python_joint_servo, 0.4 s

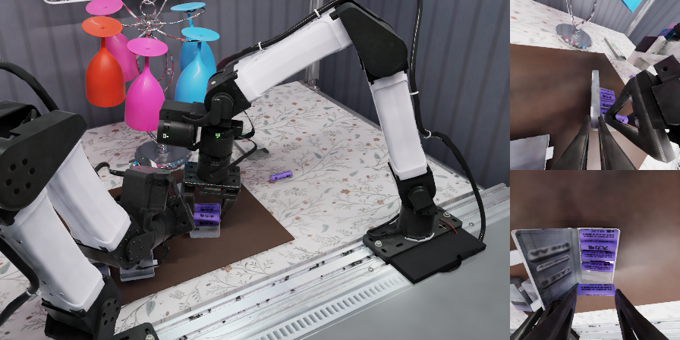R joints 61 111 79 -49 4 86, 200 31 52, 12 11 -99, -43 -89 -15, 51. L joints -52 74 5 42 -12 -32, 214 88 61, 70 -56 -44, -41 -82 40, 9. Camera -498 322 621, 74 -42 -54, -49 -87 0
right.servo_j([1.057, 1.932, 1.373, -0.857, 0.062, 1.509])
right.gripper.move(0.051)
left.servo_j([-0.909, 1.289, 0.085, 0.728, -0.201, -0.564])
left.gripper.move(0.009)

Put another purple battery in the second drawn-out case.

right.servo_j([1.054, 1.959, 1.349, -0.799, 0.058, 1.489])
right.gripper.move(0.046)
left.gripper.move(0.005)
